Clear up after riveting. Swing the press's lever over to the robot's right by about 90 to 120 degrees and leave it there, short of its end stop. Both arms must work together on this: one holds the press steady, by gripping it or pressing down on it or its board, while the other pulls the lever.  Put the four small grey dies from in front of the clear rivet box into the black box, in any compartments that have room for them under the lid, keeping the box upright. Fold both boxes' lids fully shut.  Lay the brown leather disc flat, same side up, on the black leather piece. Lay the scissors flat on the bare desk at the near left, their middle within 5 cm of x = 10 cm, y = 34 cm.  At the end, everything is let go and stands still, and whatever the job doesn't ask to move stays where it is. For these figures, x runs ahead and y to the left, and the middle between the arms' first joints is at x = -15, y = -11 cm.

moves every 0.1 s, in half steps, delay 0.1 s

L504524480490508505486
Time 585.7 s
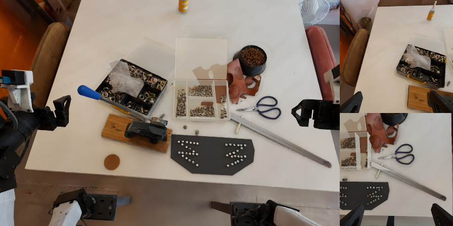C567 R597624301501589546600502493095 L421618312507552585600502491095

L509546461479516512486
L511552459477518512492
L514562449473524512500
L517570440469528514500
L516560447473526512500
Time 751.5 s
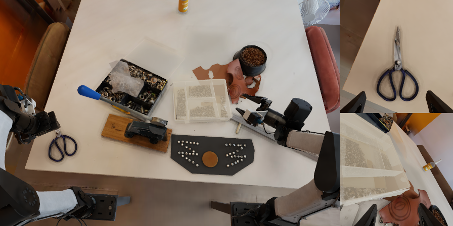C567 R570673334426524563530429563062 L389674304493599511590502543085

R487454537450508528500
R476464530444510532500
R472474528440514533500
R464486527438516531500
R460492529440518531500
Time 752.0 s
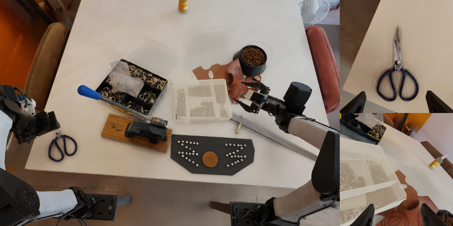C567 R565666342423527558541451577066 L389674304493599511590502543085

R456498531440518531500
R454506532438518531500
R454512534438520529500
R455512536438520529500
R455512536440520529500
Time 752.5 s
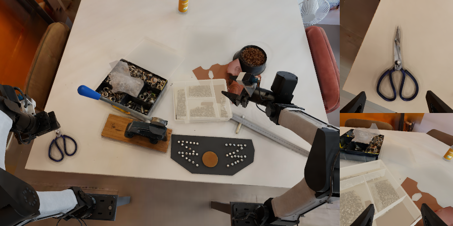C567 R554664348421530553551484585066 L389674304493599511590502543085

R457510537440520529500
R459510537440520527500
R459510539440518527500
R461508541442518527500
R461512539440518527500
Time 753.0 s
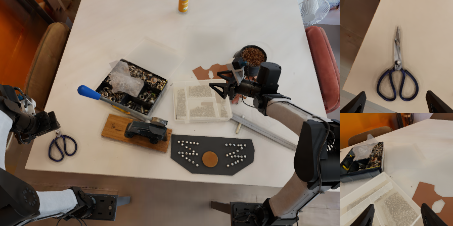C567 R542664355419532548556523580066 L389674304493599511590502543085

R461514539440518527500
R461512541440518527500
R461512545442518527500
R462512547442518527500
R462512551442518527500
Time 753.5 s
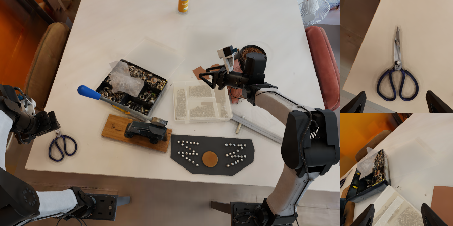C567 R532665363416532544554555564066 L389674304493599511590502543085

R464514551442518527500
R466514553442518527500
R468514553442518525500
R468514555444516524500
R468512555444516526500
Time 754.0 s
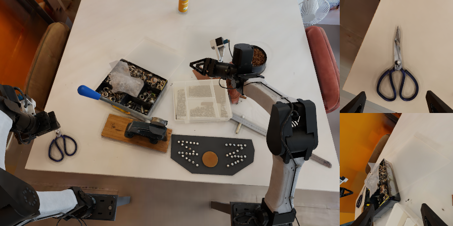C567 R525666372414530541547578542066 L389674304493599511590502543085

R468514553442514527500
R468516551442514527500
R469522543442512527500
R471528534444512526500
R477546520457508517500
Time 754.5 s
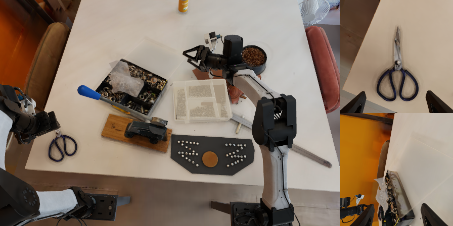C567 R518668383412527539535593513066 L389674304493599511590502543085

R483556511471506510500
R489556507484504505500
R494532506494502502500
R497522508
R497516508
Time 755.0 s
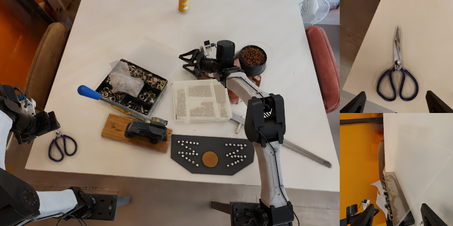C567 R514678384411529536529596496066 L389674304493599511590502543085

R496520506
R496524504
R498526504
R498528502
R500532502
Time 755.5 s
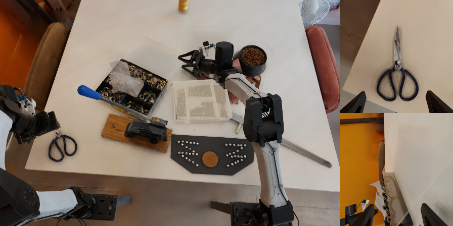C567 R513679385411527537528596498066 L389674304493599511590502543085

R500534500
R500530500
R502528500
R502522502
R502520502
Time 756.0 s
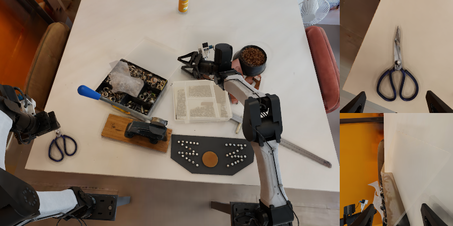C567 R513681385411527537528596499066 L389674304493599511590502543085

R502520502
R502520502
R504520502
R502518502
R502512502
R502506502
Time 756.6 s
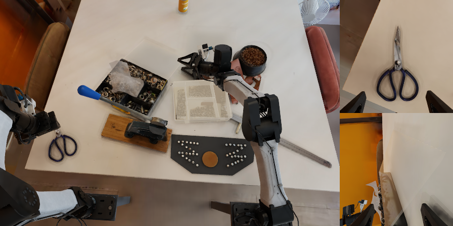C567 R513683384411527537528596498066 L389674304493599511590502543085

R502504502
R502504502
R502504502
R502504502
R502504502
R502504502
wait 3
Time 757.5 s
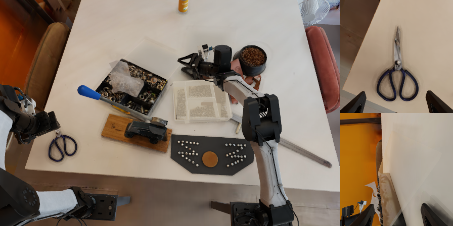C567 R513684385411528537529596497066 L389674304493599511590502543085

R486500503
R474500506
R463498509
R455490512
R455492512
R459494513
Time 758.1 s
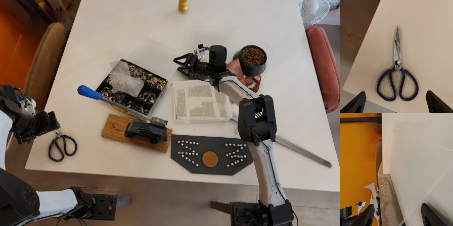C567 R508684386411527537529596499066 L389674304493599511590502543085

R479478514510502493495
R497462514525500486495
R511444511538498479494
R513426513548494476494
R513410507552490472494
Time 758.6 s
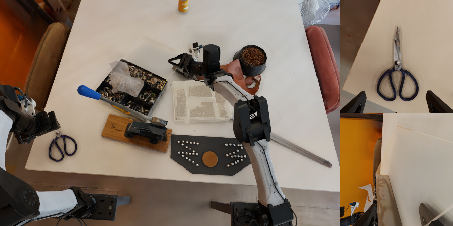C567 R504685387413530539536593510058 L389674304493599511590502543085

R508392501556486472494
R504376498560484473500
R498362494564482475500
R491358487566480475500
R486366477564478475500
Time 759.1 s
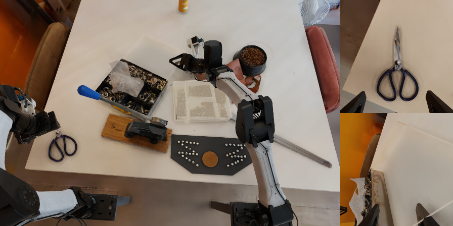C567 R505679386415535539548581533053 L389674304493599511590502543085

R482380469562478475500
R479392464560476473500
R475400458558476473500
R472404454558474473500
R472406450558474475500
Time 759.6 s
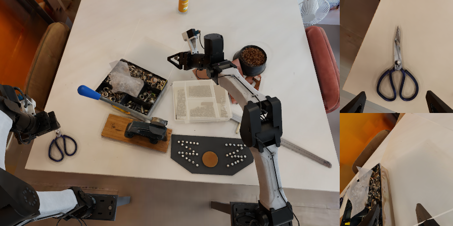C567 R503668382416537540554557561053 L389674304493599511590502543085

R472408448558474475500
R472412446556474476500
R472416446556474476500
R471422442556474476500 L514502501504516500493
R473428442556476476500 L528504502508532497493
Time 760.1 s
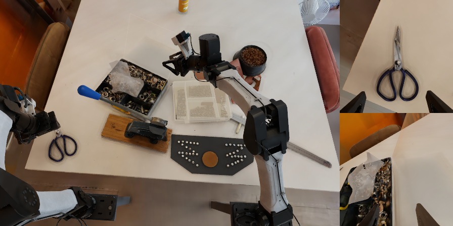C567 R497662373416539538550528582053 L389674304493599511590502543084

R471434440556476476500 L542504501512544495486
R469438440556474476500 L549500506515550493486
R467446438556474478500 L553498512519554492486
R467450438556474478500 L553500514519558490486
R469458438557474480507 L555502514519558490486
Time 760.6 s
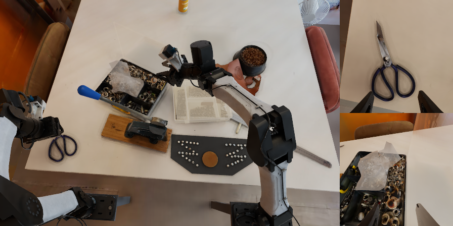C567 R490661359417544535536494593053 L396675303500598517598497518057

R469462442557474480507 L555502514519558490486
R465470437555470482507 L557502514519558490486
R461476435553468482500 L557500514519558490486
R456486429551464482505 L557498514521560490486
R452494426549462482500 L559498511521560490486
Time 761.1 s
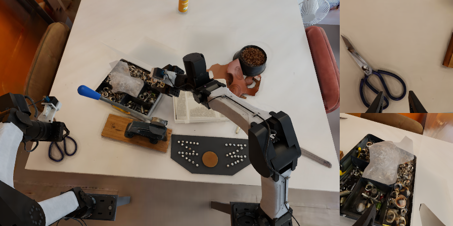C567 R487666352421547539520460589064 L404676304511597523599492485031

R450502422545458482505 L561498511521560490489
R448510420543456483500 L561498511521558490495
R468504424529462490500 L561500509521558488500
R488498429518468495500 L561498507521558488500
R518484428504472500500 L559498507521556488500
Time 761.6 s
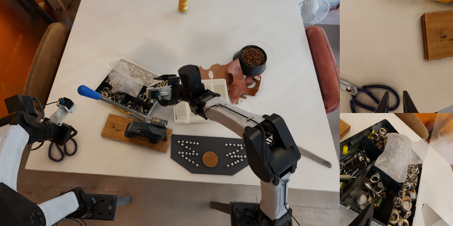C567 R486672347423548542503437578069 L412677304522594526590491457021

R547470436496476502500 L559498507519556488500
R551460464498486504500 L549498506515544489500
R556432474497496514500 L544500505513540489500
R556412470494502523500 L542502503511536487500
R555396458490504529500 L546504502511538487500
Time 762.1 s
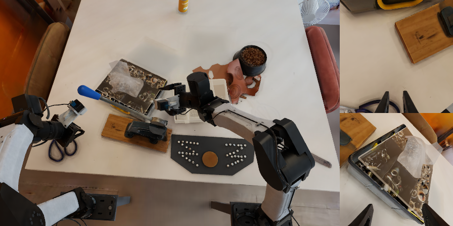C567 R493673337420549534496439579069 L419676305532591527574493434021

R538400469492504529500 L540504501509530487500
R536398471490506531500 L540504501509530489500
R542404467486508531500 L540504499509532489500
R551404458483510533500 L544506499509536487500
R542410469488508529500 L538506499507528487500
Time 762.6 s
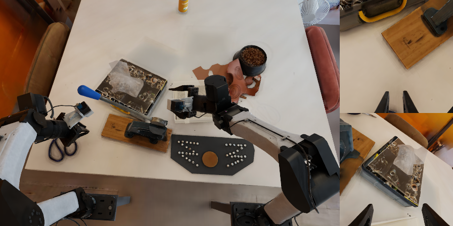C567 R503661330416540535510446584069 L424677306539589525560496420021

R533404465488508531500 L538506499507530487500
R531404457486508531500 L538506499507532487500
R536402447483510533500 L542506501509536487500
R529414462488508529500 L536504501507528487500
R519412460498510520506 L534500503509528487500
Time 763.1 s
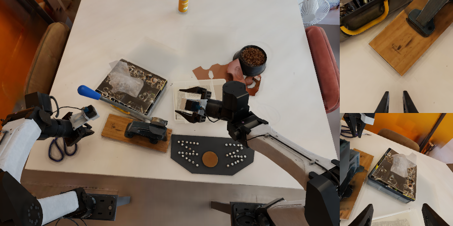C567 R508649323413531539522454586069 L428678306544587521547498412021

R515416455501512512506 L534500503509530487500
R516412445504516506500 L537502505509534487500
R512424453504514504500 L533498505509528487500
R506436453504516500500 L535500511507520489500
R502450452500518496500 L539504513505512490500
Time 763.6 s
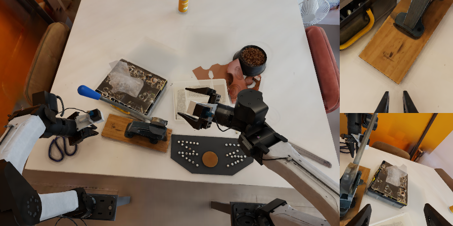C567 R510633315414522546531450581075 L432680306549586516533499405021

R497448440502520494500 L545510517505508490500
R504452454502518496500 L537508515503504490500
R499450460504522498500 L533516513499500490500
R491450463504526496500 L533522513497498488500
R478438452506528496500 L535530515497500488500
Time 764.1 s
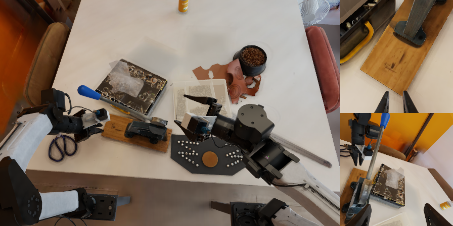C567 R505626303419524553534445576075 L437682309550585517527503404021

R491432467508526499500 L531524510497498490500
R488428479512530501500 L531524512497498490500
R479436486512532501500 L531524514499498490500
R458438477512530501500 L533530515497500490500
R471448488510526501500 L529526510497500490500
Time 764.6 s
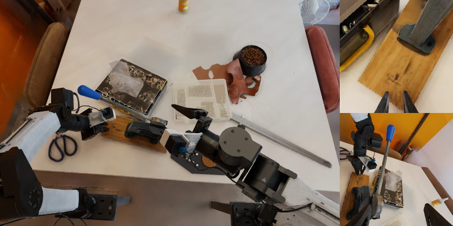C567 R496618294424522561538439570075 L440686312550585517527503404021

R470456502510530501500 L523514506497498490500
R462460507510530501500 L518506501497498492500
R442456503512530503500 L516504497497498492500
R456456501510524505500 L516504495497500492500
R459452513515526507500 L515504493495500492500
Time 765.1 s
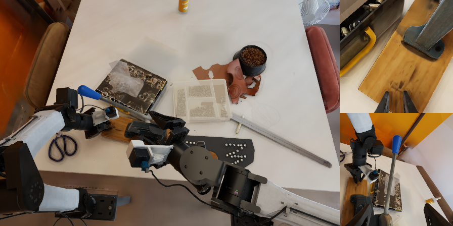C567 R481617290432523570541432561075 L441688314550585517528503404021

R455448520517528509500 L515504493495500492500
R435448519519526509500 L515504493495500492500
R451454514515520509500 L513502493495502492500
R458460525515522507500 L513502493495502492500
R457460537517522509500 L513502493495502492500
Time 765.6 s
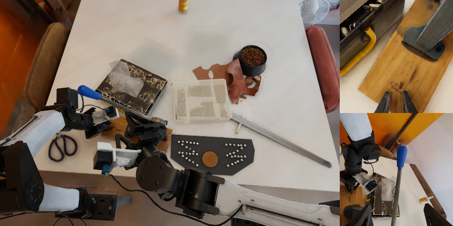C567 R469618292441520578545427552075 L441688314550585517528503404021

R443460543517522509500 L513502493495502492500
R456468531515518507500 L513504493495502492500
R466470529513514507500 L513504493495502492500
R476464526513514509500 L513502493497502492500
R474458528511512511500 L511502493497502492500
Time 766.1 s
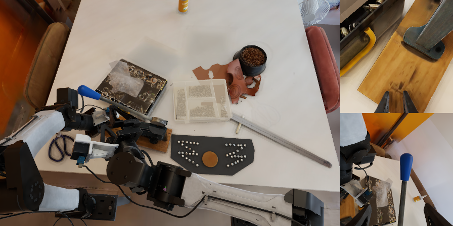C567 R458620299449514585548423541075 L442689314551585517528503404021

R478464526511512509500 L511502493497502492500
R484466523509510507500 L511502493497500492500
R492466521507508508500 L513502493497502492500
R493466519507508508500 L511502493498502494500
R493466519507508510500 L511502493498502494500
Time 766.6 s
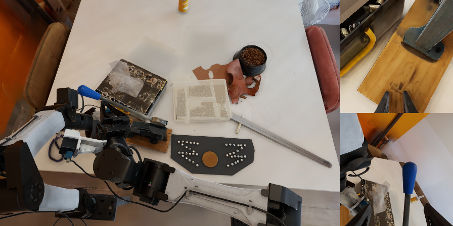C567 R453620302453511587549421537075 L442689314551584517528502404021

R494468521507508510500 L511502493498500494500
R494470521505506508500 L511502493498500494500
R497468518505506508500 L511502493498502494500
R503464514505504508500 L511502493498502494500
R505466512503504508500 L511502493498502494500
